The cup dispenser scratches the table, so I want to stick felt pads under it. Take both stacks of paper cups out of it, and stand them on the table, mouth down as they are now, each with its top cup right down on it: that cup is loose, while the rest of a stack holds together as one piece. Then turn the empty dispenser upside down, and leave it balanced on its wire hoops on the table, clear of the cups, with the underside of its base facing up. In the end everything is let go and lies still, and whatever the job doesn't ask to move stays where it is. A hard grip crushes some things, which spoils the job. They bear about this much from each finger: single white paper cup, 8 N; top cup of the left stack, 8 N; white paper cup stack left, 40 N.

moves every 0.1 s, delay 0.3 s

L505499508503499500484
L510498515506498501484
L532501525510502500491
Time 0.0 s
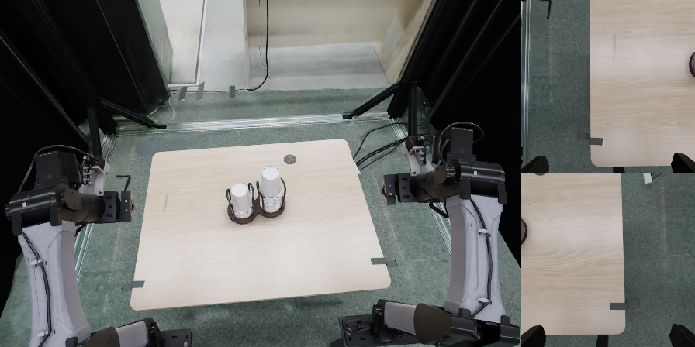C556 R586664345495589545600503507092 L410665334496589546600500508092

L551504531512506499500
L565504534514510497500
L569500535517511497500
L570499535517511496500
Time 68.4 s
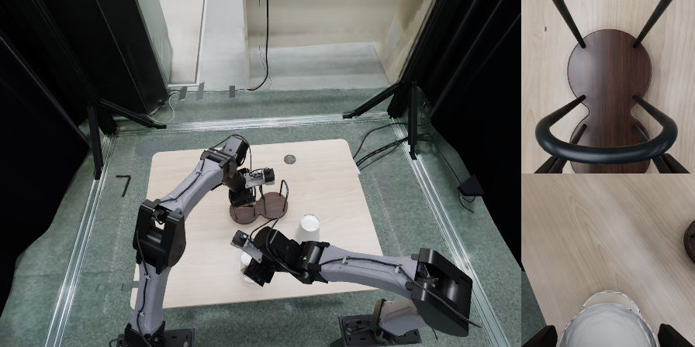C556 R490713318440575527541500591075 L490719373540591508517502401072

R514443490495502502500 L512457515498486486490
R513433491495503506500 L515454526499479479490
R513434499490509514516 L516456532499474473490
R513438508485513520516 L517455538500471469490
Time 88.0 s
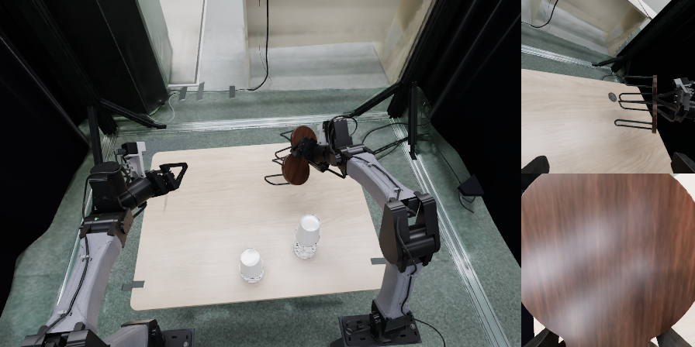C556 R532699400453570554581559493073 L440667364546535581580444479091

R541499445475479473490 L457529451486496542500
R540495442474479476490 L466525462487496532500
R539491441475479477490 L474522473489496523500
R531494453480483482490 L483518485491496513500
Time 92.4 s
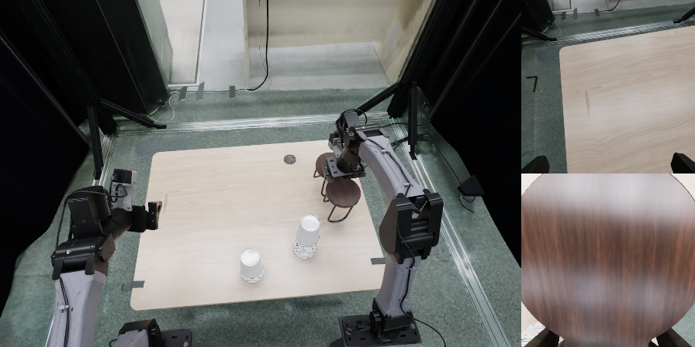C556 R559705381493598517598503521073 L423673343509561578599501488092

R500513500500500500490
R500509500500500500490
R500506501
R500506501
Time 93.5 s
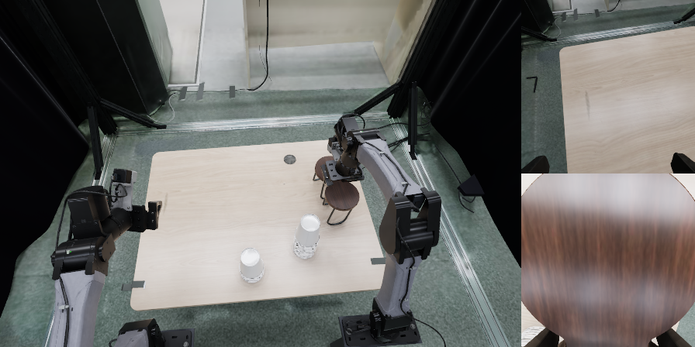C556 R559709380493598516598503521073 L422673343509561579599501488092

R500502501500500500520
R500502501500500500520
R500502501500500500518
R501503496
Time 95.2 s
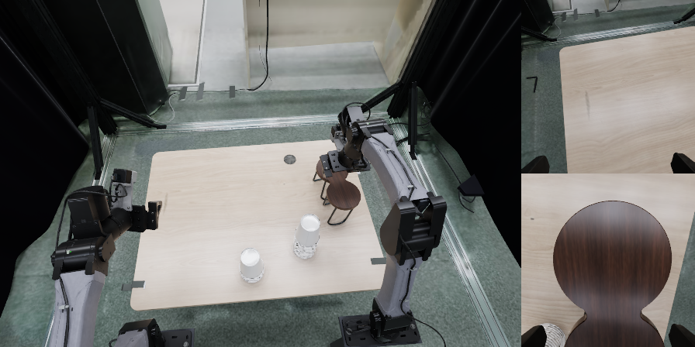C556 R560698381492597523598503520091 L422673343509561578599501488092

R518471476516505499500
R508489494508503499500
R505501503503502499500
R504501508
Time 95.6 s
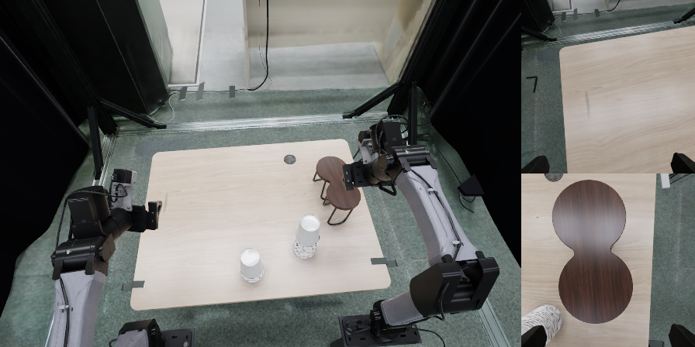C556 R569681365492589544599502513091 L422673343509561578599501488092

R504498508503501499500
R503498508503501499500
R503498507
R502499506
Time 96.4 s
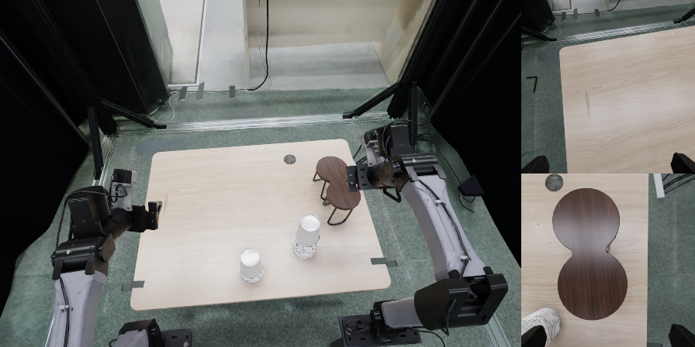C556 R570680364493587549599501512091 L422673343509561578599501488092

hold
hold
hold
hold
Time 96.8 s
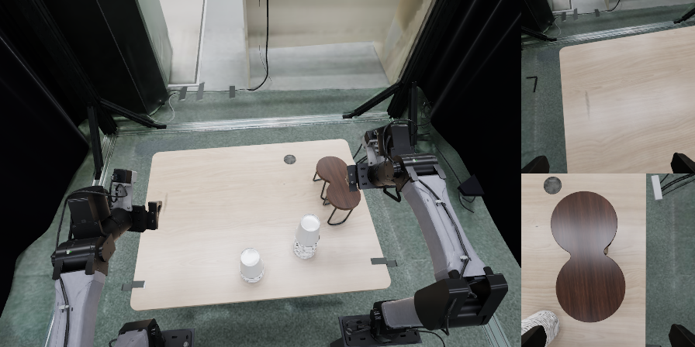C556 R571680365494587549599501512091 L422673343509561578599501488092

hold
hold
hold
hold
hold
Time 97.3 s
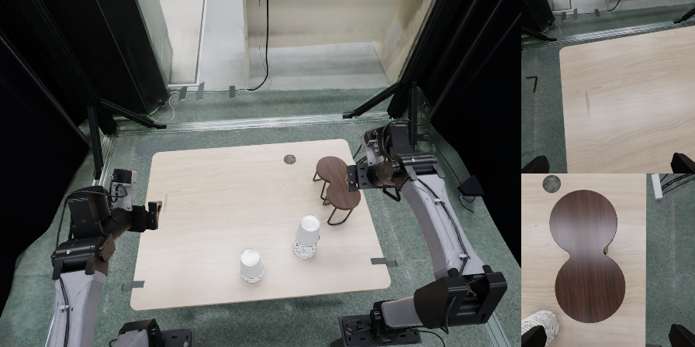C556 R571681365494587549599501512091 L422673343509561578599501488092

hold
hold
hold
hold
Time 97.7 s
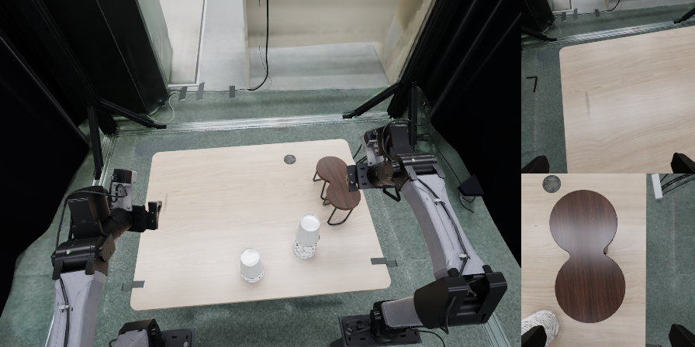C556 R571681365494587549599501512091 L422673343509561578599501488092

hold
hold
hold
hold
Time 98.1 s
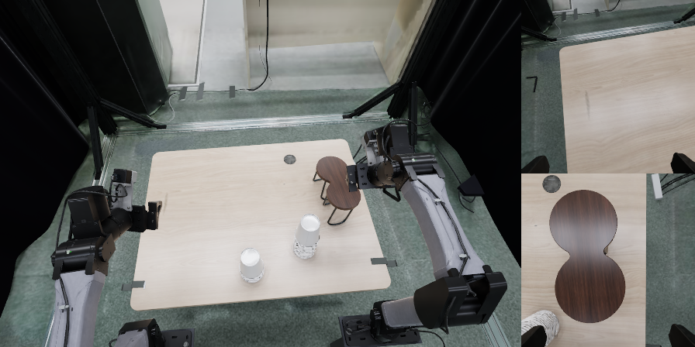C556 R571681365494587549599501512091 L422673343509561578599501488092

done
